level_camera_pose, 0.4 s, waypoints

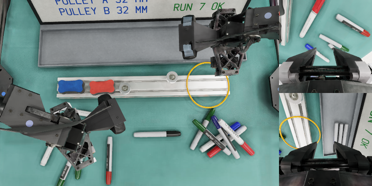R 196 577 229, -1 99 16, -3 -16 99, 46. L -164 606 3, -11 99 -4, 45 1 -89, 45. Camera 681, -1 98 20, 100 1 0
R549644307499599516497484599046 L459651251489599496545501411045

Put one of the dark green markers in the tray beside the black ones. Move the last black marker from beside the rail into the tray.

R527646275502600507497493600046 L452652238487598485580502440046
